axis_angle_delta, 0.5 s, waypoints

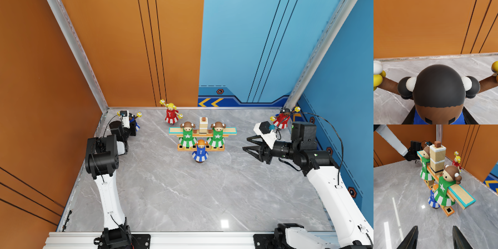R 286 -170 281, 46 79 -40, 87 -50 1, 45. L 594 381 53, 96 -8 -28, -8 -100 1, 40. Camera -122 63 883, 64 0 -77, 0 -100 0

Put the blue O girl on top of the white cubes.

right position: 0.0 0.0 0.0; gripper: 4.6
left position: -2.2 -4.0 8.4; rotation: -0.16 0.87 0.47 4.6; gripper: 0.0
